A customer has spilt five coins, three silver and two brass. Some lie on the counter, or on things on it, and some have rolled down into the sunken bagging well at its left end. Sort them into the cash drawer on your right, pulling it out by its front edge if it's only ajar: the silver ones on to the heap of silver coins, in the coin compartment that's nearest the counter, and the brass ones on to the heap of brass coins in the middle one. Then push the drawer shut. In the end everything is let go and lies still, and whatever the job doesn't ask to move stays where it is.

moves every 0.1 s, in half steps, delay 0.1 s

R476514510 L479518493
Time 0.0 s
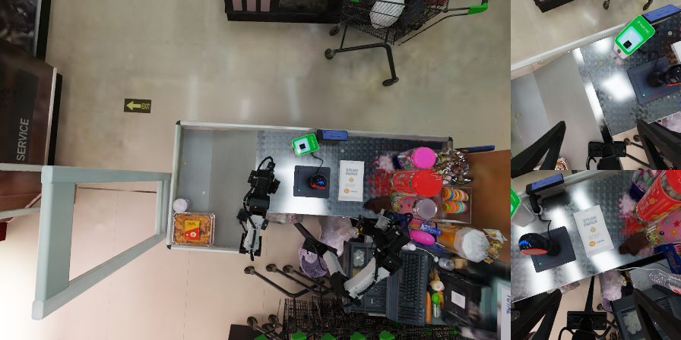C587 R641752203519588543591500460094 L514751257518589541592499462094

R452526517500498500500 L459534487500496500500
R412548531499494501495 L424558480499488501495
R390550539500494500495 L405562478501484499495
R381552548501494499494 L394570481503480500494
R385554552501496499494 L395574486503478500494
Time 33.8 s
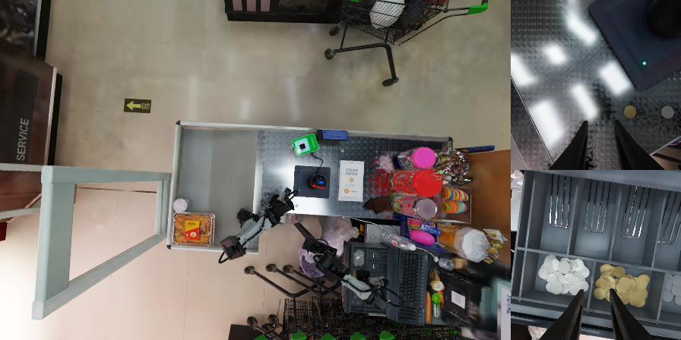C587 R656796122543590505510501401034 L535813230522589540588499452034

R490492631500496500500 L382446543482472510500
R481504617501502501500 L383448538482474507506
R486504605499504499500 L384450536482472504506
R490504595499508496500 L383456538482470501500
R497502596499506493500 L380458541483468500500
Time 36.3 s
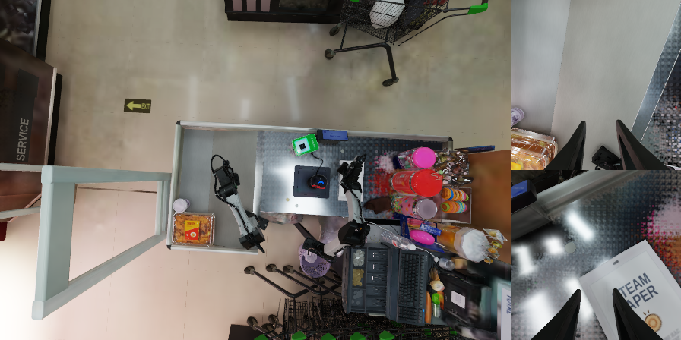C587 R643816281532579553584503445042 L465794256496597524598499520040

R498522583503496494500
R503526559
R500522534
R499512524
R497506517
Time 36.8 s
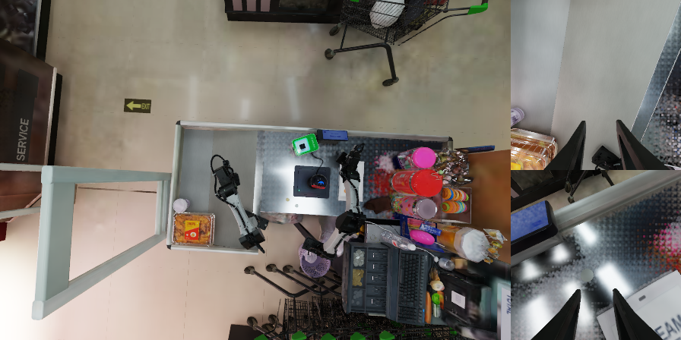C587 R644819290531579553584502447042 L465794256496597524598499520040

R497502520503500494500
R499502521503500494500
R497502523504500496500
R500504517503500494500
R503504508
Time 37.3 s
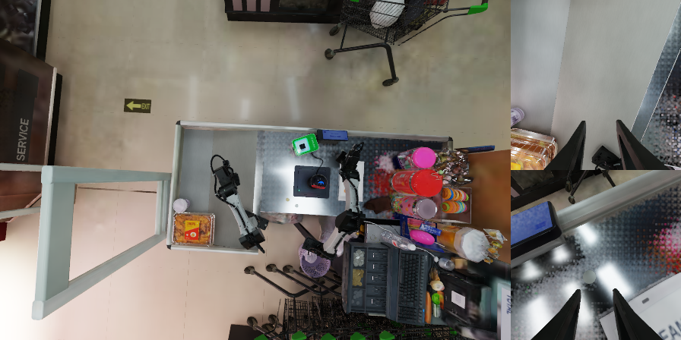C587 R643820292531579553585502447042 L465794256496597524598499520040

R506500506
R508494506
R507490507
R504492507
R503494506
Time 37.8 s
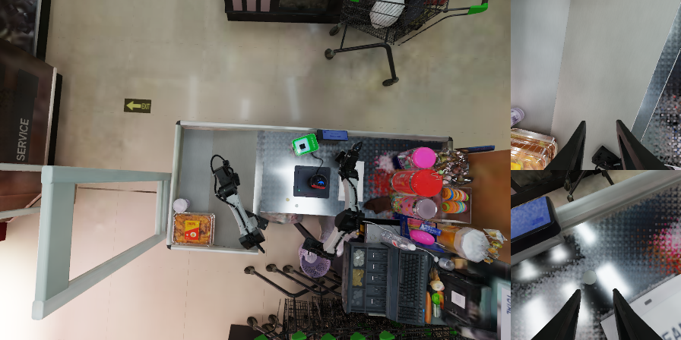C587 R643820292533578553585501447042 L465794256496597524598499520040

R501498504
hold
hold
hold
hold
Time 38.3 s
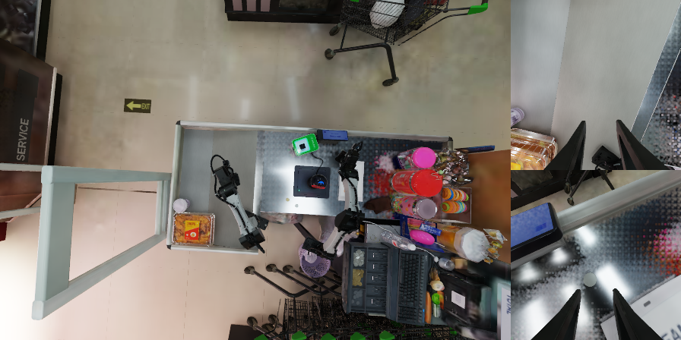C587 R644819293533578554585501447042 L465794256496597524598499520040

hold
R491504506
R484508513
R487514518
R494520517
R501522510
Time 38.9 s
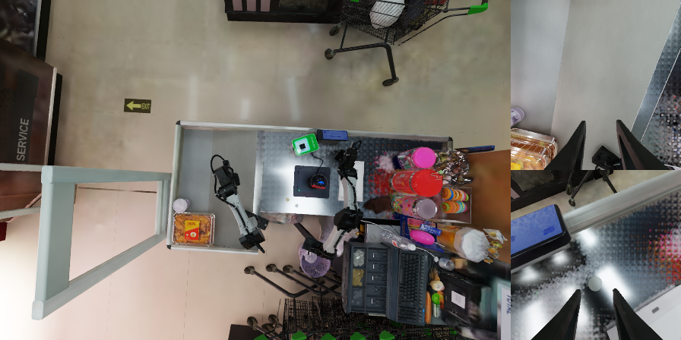C587 R642821296533577555585501448042 L465794256496597524598499520040

R507522501
R506520497
R506518494
R506516494
R506514497
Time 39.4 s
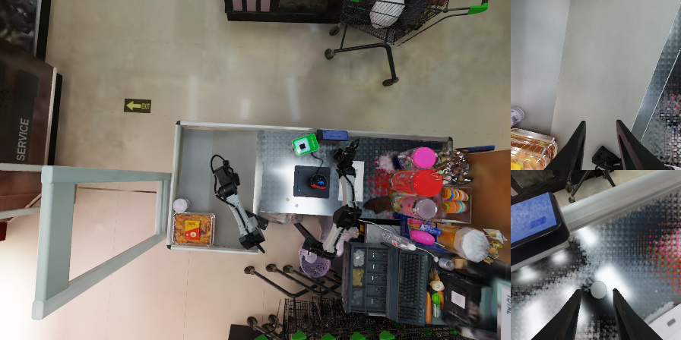C587 R642825297533577554585500448042 L465794256496597524598499520040

R504518496
R506526494
R504522493
R504518490
R504518490
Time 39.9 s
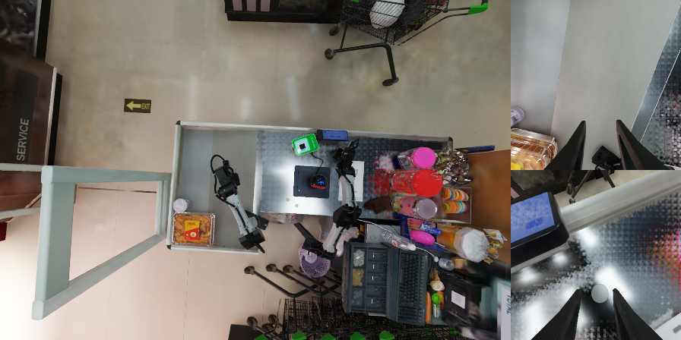C587 R642825298533577555585501448042 L465794256496597524598499520040

R503518489
R504518487
R504518487
R504518487
R504516487
R503516486494502503500
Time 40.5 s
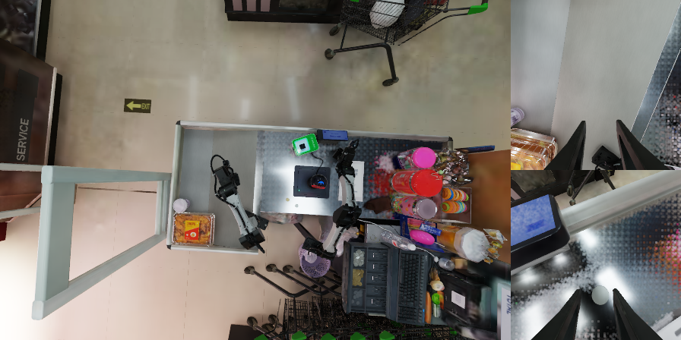C587 R642826299533576556585501448042 L465794256496597524598499520040

R500516486494502503500
R497516486494500503500
R496516484492500503500
R496516484492500503500
R496516484492500503500
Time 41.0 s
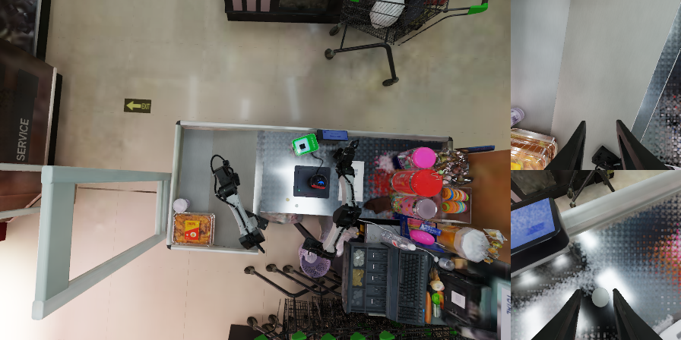C587 R642826299534575557585502447042 L465794256496597524598499520040

R493514482492500503495
R492514477492500503495
R492512480492500503494
R493512482492500503494
R494512483490498504494
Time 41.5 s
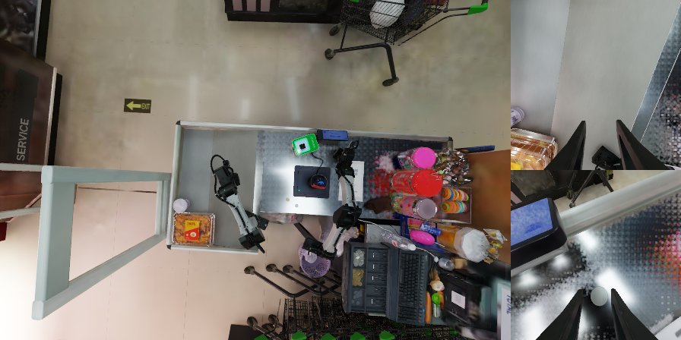C587 R643826298534574557585502447035 L465794256496597524598499520040

R494514483490498504494
R494514483490498504494
R493514484490498504494
R493514484492498503494
R492514486492498503494
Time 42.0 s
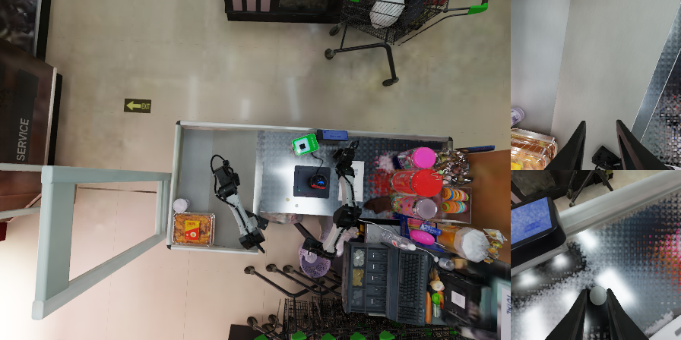C587 R643826298534575557585502447025 L465794256496597524598499520040

R492490483492498503494
R492468480492498503494
R485448467492498503494
R476430456494498503495
R482432467499498501495
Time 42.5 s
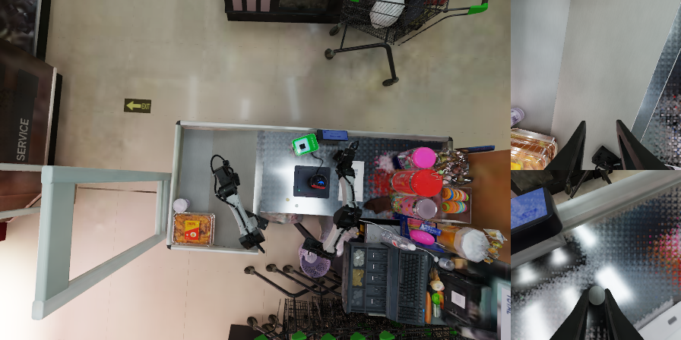C587 R641825293533579552585499447022 L465794256496597524598499520040

R486432494506498500507
R490432518513498499500
R493432524516498499500
R493432524516498499500
R493432524516498499500
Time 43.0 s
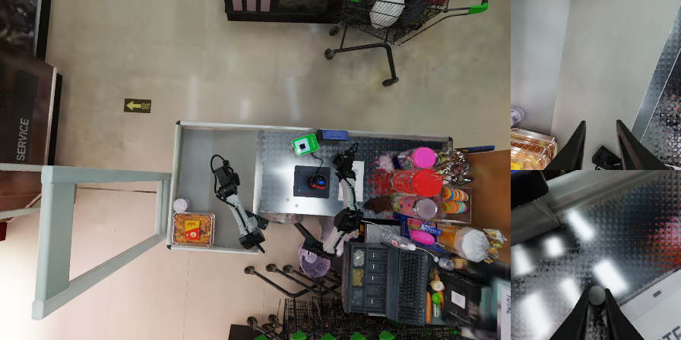C587 R641825288532582548584498446022 L465794256496597524598499520040

R493434527517498497500
R494434531520498497500
R500440531520500497500
R504454527516500499500
R506474523513500499500
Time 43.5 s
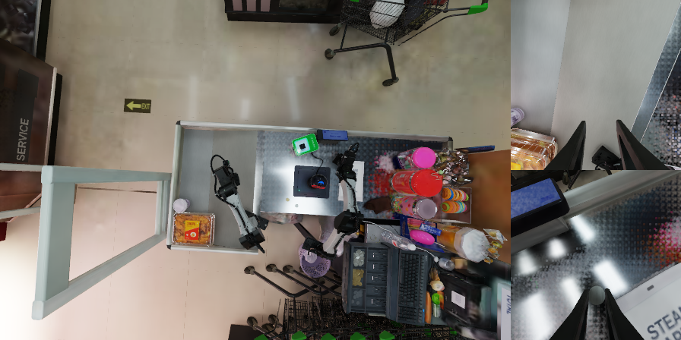C587 R639819290532580551585499447022 L465794256496597524598499520040

R504490516508500500500
R503500508
R504502504
R503504503
R503506500
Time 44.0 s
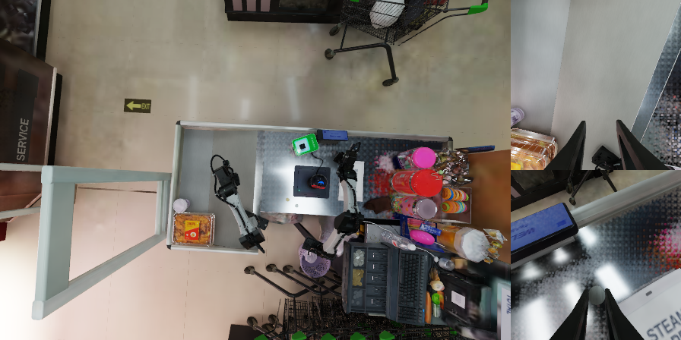C587 R639817292532578554585501447022 L465794256496597524598499520040

R503506497
R503506497
R503508497
R501506496
R500506497
R500506497
R500498472
R499488448497502500500
R503480401496508501500
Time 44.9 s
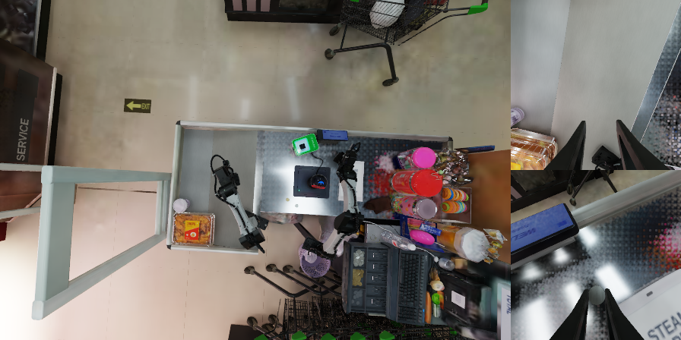C587 R639818288532579553585501447022 L465794256496597524598499520040

R513460377497514503500
R524452357499522501500
R533456352497528503500
R533468346496534504500
R532478339490536504500
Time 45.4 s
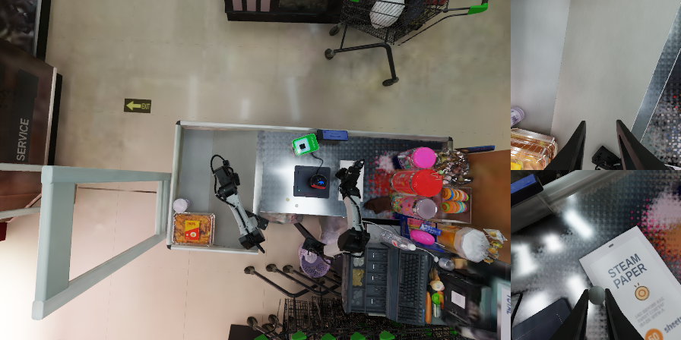C587 R641810260534582547579503438022 L465794256496597524598499520040

R530484332486540506500
R529486322482542507500
R526490313477544511500
R525496306475544514500
R520500302473544515500
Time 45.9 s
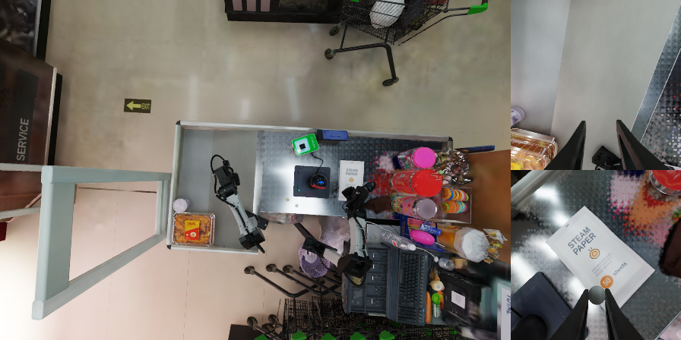C587 R647802231540584537560507421022 L465794256496597524598499520040

R513504298470544518500
R506506296472542520500
R502508298472540523500
R495512299473538527500
R489512302473536530500
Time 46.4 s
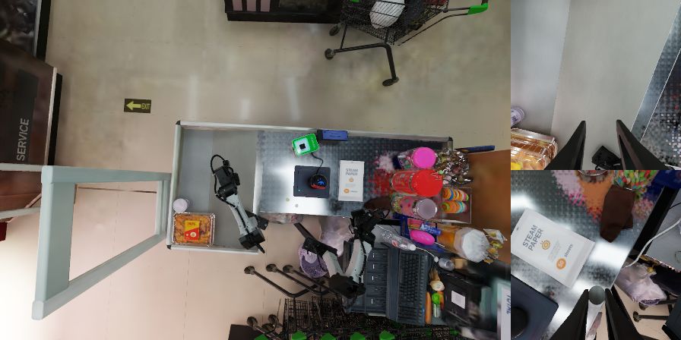C587 R654795196543588521532507406022 L465794256496597524598499520040

R482516306474530531500
R477518309476524532500
R472522319480518534500
R467524333483512534500
R464528353487502532500
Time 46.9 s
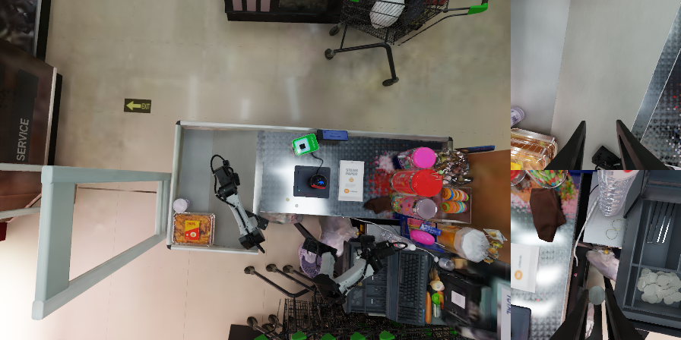C587 R659792158539592504500504400022 L465794256496597524598499520040

R462532371490496532500
R464544407494490528500
R466554435497486525500
R468566467499482524500
R476570484501484521500
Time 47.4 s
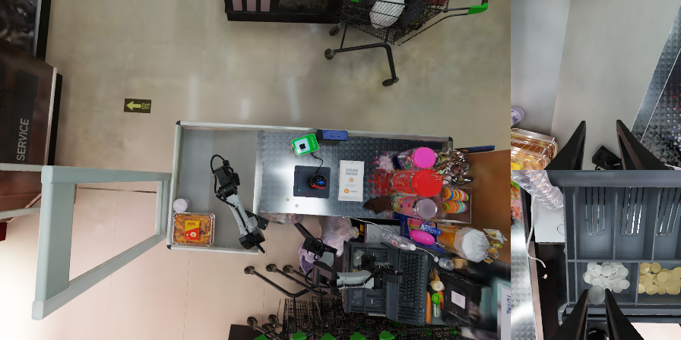C587 R657796135531595497492499400022 L465794256496597524598499520040

R483564494503486514500
R489558497501488510500
R490544501501490510500
R492530503503492508500
R490522504503494508514
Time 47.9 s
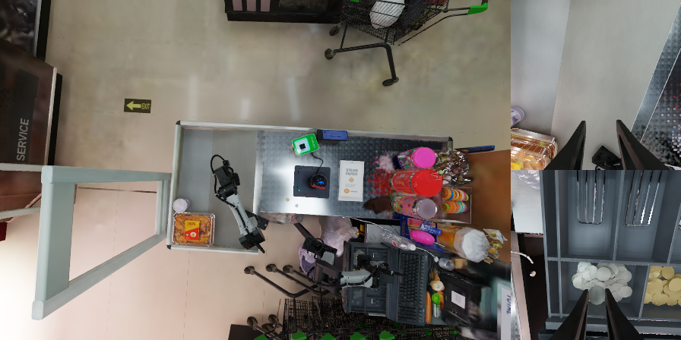C587 R657803134529596498496499400022 L465794256496597524598499520040

R486522503503494511512
R483524506501494513507
R480524506501494513500
R483520506503496511500
R487512504501496507500
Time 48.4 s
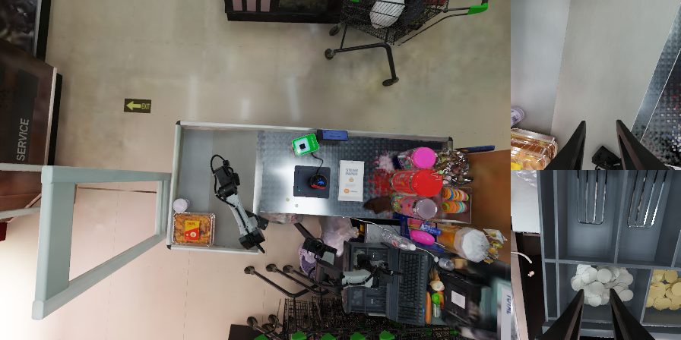C587 R656805134527596499498499400034 L465794256496597524598499520040

R492506503
R492504500
R493502501
R493502501
R493502501
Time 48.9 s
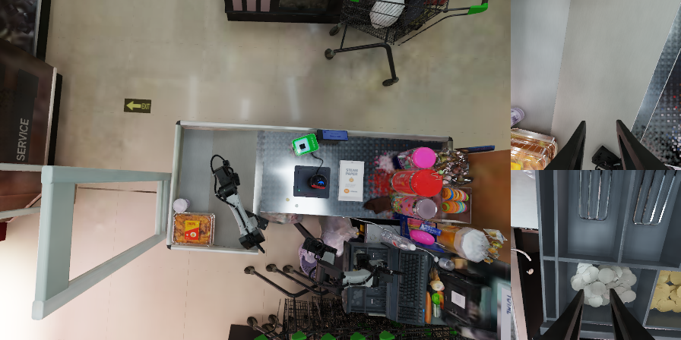C587 R656806134526597499499500400034 L465794256496597524598499520040

R494502500
R494502500
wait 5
R499476507
R499452516500498500500
R500438540500492500500
